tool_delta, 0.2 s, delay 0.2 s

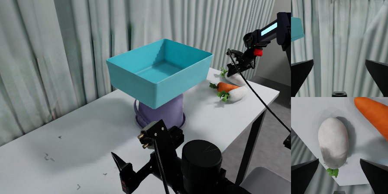R 462 593 1145, -27 89 36, -83 -2 -56, 83. L -33 387 406, -73 3 69, -68 6 -73, 96. Camera 648, 0 54 84, 100 1 0

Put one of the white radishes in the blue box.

R517495532502500501501 L500500500500500500501
